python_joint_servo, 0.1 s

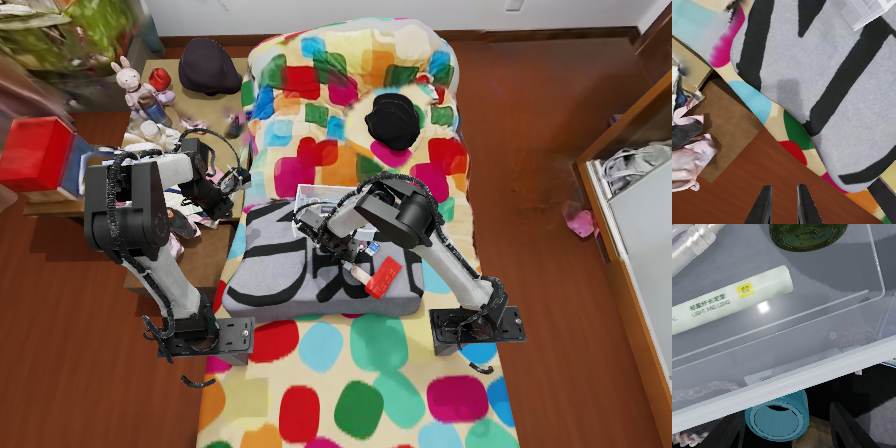R joints 55 142 79 -26 17 80, 269 -18 24, 25 -17 -95, -44 -90 4, 56. L joints 3 104 59 -39 10 53, 326 300 174, 11 -16 -98, -77 -64 1, 17. Camera -174 21 996, 48 -2 -88, -4 -100 0
right.servo_j([0.955, 2.476, 1.375, -0.462, 0.303, 1.398])
right.gripper.move(0.056)
left.servo_j([0.051, 1.807, 1.029, -0.683, 0.166, 0.921])
left.gripper.move(0.017)

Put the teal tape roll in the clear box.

right.servo_j([0.956, 2.477, 1.372, -0.423, 0.302, 1.391])
left.gripper.move(0.016)
